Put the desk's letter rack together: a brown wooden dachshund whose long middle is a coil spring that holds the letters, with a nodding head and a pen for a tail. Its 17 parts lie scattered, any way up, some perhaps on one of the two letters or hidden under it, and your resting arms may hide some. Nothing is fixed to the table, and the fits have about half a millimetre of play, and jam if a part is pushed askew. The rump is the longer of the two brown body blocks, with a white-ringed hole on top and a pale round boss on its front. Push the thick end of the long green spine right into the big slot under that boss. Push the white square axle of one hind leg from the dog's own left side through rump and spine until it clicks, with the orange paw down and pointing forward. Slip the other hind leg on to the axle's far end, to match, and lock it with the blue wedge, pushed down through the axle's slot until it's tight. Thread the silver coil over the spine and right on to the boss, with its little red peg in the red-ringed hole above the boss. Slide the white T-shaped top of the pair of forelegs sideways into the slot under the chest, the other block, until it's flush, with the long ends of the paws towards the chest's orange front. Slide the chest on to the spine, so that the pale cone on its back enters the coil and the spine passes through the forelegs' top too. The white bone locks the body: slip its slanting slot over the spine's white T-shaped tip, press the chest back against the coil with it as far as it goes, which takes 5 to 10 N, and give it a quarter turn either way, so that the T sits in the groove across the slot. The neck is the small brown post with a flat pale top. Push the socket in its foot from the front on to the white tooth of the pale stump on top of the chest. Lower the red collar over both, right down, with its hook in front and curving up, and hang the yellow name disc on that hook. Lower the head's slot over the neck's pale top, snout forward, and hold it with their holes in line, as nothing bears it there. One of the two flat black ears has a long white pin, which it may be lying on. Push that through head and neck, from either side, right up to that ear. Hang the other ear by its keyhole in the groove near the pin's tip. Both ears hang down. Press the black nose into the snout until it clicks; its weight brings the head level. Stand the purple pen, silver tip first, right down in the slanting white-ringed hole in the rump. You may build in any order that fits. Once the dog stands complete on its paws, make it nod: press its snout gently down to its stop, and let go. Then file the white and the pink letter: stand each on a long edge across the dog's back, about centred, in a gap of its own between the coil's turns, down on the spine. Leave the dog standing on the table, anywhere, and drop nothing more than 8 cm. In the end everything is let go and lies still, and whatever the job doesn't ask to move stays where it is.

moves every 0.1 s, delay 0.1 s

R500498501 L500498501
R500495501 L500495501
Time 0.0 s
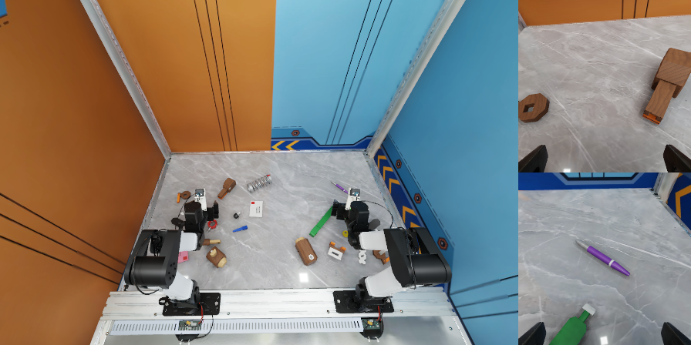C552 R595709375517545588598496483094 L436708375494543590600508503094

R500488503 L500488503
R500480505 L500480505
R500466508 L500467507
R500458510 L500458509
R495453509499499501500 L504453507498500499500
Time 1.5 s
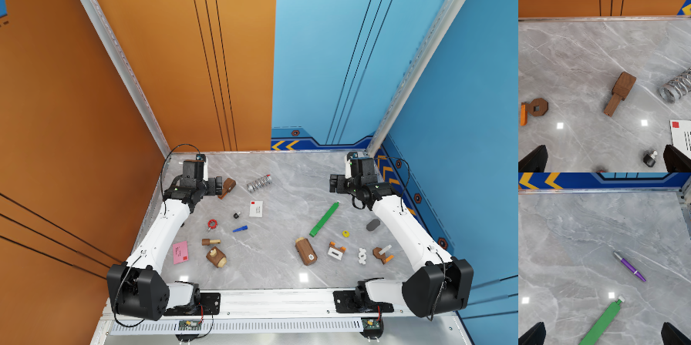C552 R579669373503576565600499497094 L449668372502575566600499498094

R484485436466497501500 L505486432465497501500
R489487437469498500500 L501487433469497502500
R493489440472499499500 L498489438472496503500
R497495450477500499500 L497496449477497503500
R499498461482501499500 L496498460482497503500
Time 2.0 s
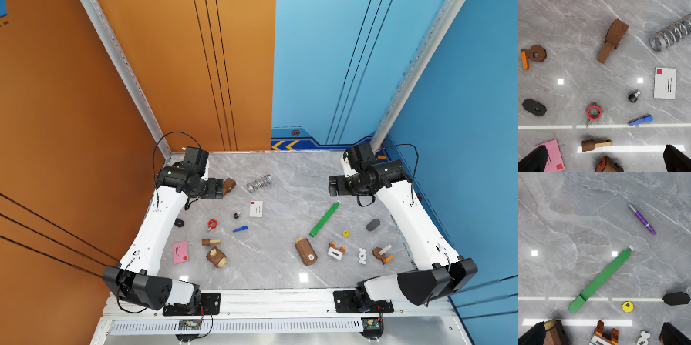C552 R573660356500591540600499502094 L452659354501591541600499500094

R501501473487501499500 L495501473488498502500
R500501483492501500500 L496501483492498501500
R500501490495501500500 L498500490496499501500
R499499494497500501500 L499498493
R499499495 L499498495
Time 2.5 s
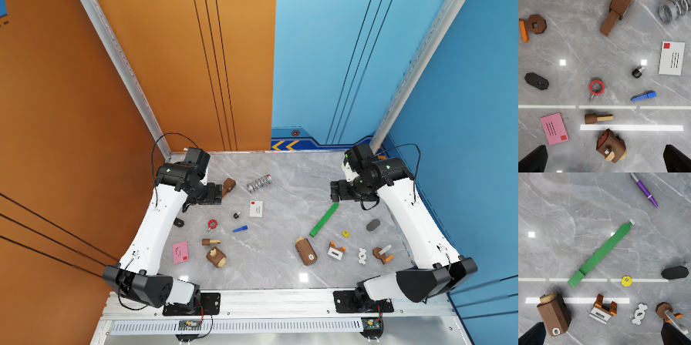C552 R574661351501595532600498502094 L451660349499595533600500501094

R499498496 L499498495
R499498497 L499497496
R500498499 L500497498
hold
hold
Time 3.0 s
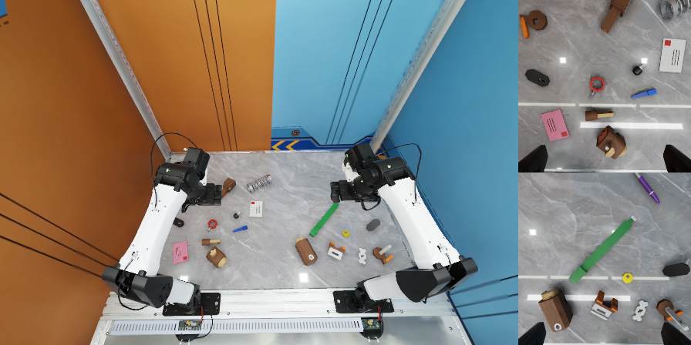C552 R574660350500595530600499502094 L451659347499595532600500502094

hold
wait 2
R500507500498503501490
R501514499495504502490
R500533496489510504484
R500552492482514506489
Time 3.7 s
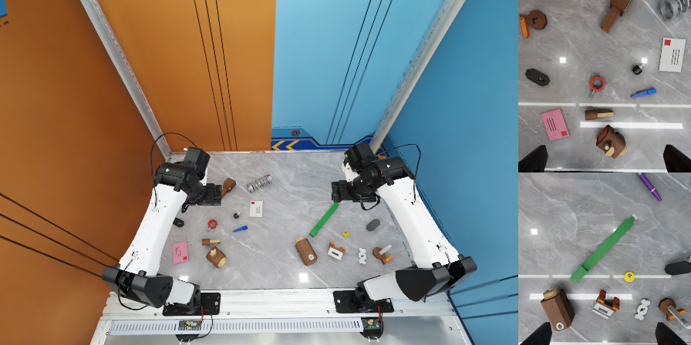C552 R573662349499596528600501500082 L451659347499595531600500502094

R500567486477520507483
R500572483476524508489
R498571477476526508483
R498568473476527508489
R497560473479525507484
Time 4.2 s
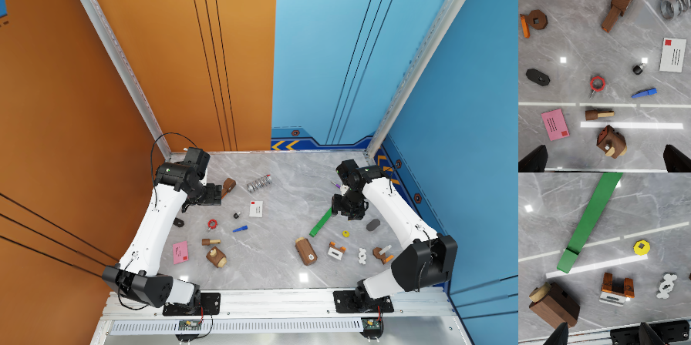C552 R575690341496600494596502471053 L451660347499595531600501502094

R496553474482522505489
R495541480489515504494
R494533486494509502500
R496523492498505501500
R497516495499503501500
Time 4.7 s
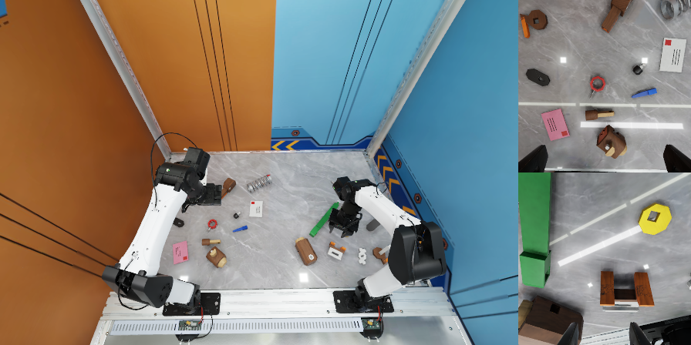C552 R574706334490598481588500453042 L451660347499595531600501502094

R499511495
R500507494
R501506492
R501505491497500500500
R501505490496500499500
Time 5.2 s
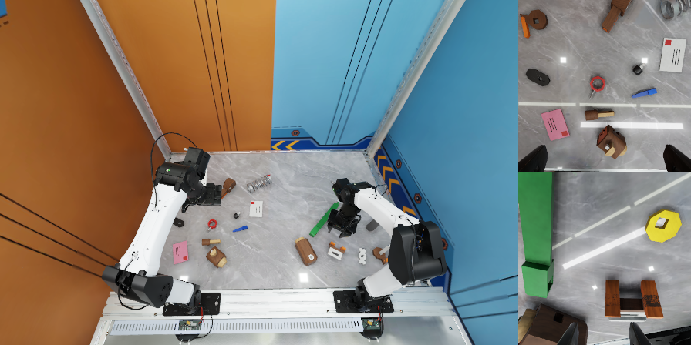C552 R573707335488598483588502452042 L451660347499595531600501502094

R501504491497500499500
R501502495
R501501496
R500500498
hold
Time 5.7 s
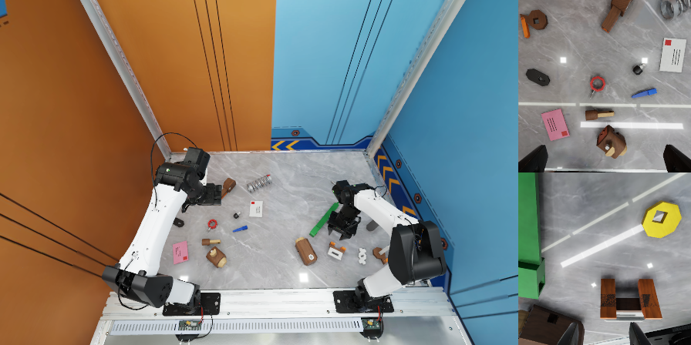C552 R573708333489597481587500451042 L451659347499595531600501502094

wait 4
R501502498
R503504497499500500500
R502507496498499500500
R501509498
R500512499
R499515501
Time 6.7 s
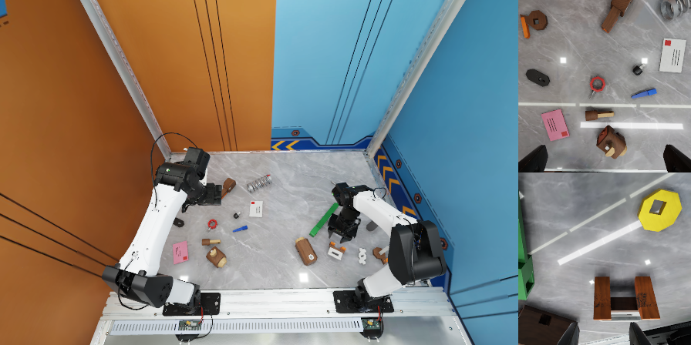C552 R574711330490597477587498452042 L451659347499595531600501502094

R498516503
R497517504
R497515505503499501500
R497514505503500501500
R497512506503500501500
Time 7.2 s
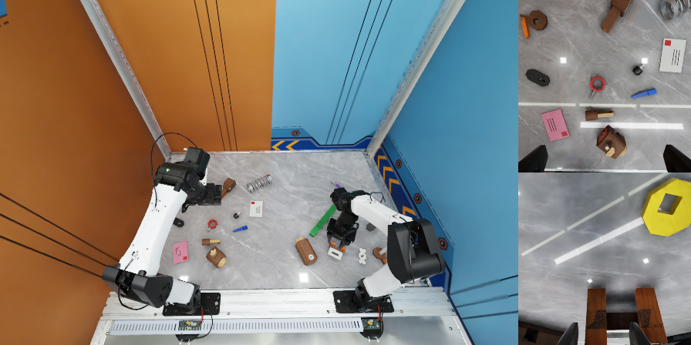C552 R574716328490597476588498452042 L451659347499595531600501502094

R497510506
R498508506
R498505506
R498504505
R499503505
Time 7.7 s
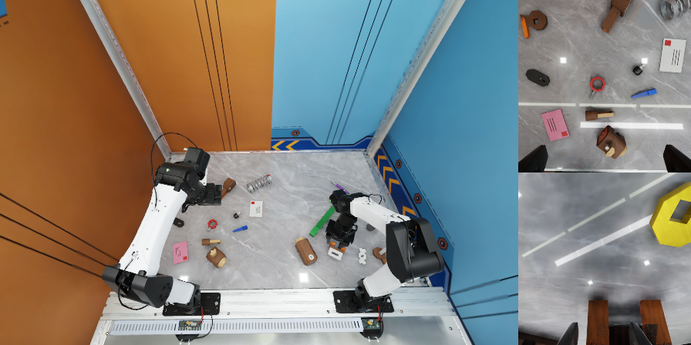C552 R573718329490597477588498452042 L451659347499595531600501502094

R499503505
R499502504
R499502504501500501460
R499501503501500501460
R499500502500500500481
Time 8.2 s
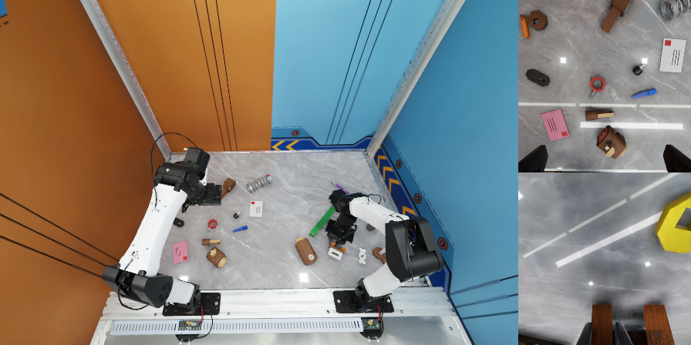C552 R573719329490597478588499452018 L451659347499595531600501502094

R500500502500500500485
R500500501500500500485
R500500501500500500485
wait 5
R500496501 L503501500499501498490
R500492501 L506502500499501497490
R498481502502496501490 L516504501496503492484
R496471504503493501490 L525506501494505487489
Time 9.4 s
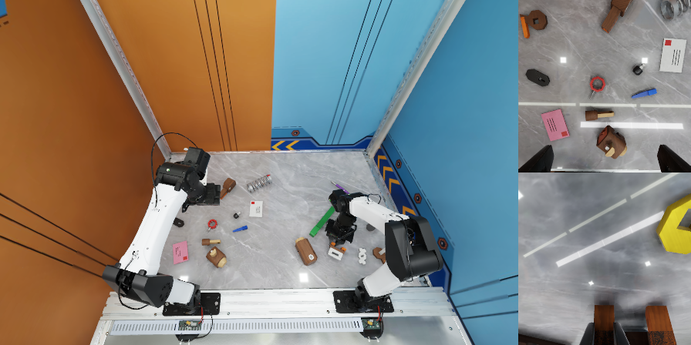C552 R573718330489597478588499452016 L452660348500595531600500502079

R489464507506482504490 L534507501492507483484
R483461508510471506490 L539507499491508480489
R478461508513462507490 L541506499490508478484
R476462507514457507490 L542506498489508477490
R474463507515454507490 L541510498487508477484
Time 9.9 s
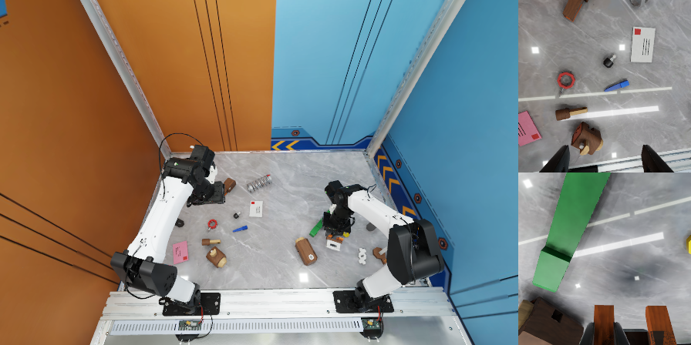C552 R566707336489598486598509483016 L463664349520596519598480496054

R474464506516453507490 L540513498485508478489
R473465505517452507490 L538516497483507479494
R473465505518452507490 L536518496482506480500
R471467505518452507490 L533519495482504481500
R469469504519452506490 L531520493481503481500
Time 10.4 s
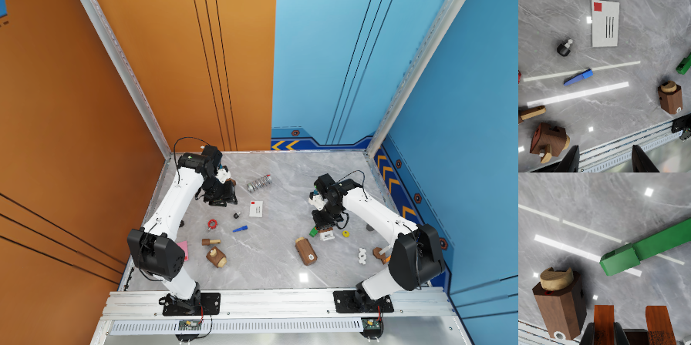C552 R554698339485599497590515541016 L475672350541591498591459497043

R467473503520452506490 L528523491479502482500
R466475503521452507490 L527527490477502483500
R465478504523452507490 L526528488476501484500
R463480506524452508490 L525527487476500484500
R460483506525452508490 L523525486476498485500
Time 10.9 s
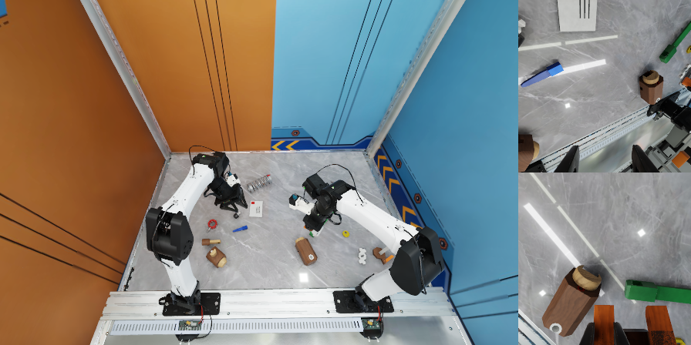C552 R542694338480598504551507586016 L483684350554581477584446508043

R459487505525453508490 L522523487477497485500
R458493503526453508490 L521520487479497486500
R458498500526453508490 L521517486480497488500
R457502497527454508490 L521514485484497490500
R455502497528454509490 L520512484487497491500
